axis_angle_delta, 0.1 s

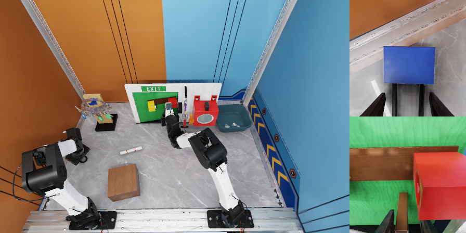R 547 -23 132, 98 17 -13, 17 -99 -2, 35. L 312 485 18, 20 42 -89, 90 -43 -1, 61. Camera -123 -69 888, 64 0 -77, -1 -100 -1

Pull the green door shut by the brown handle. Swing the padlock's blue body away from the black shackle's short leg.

right position: -0.1 0.4 -1.1; rotation: -0.38 0.73 0.56 2.6; gripper: 3.5
left position: 0.1 -0.2 -0.3; rotation: -0.21 -0.16 -0.97 1.2; gripper: 6.2
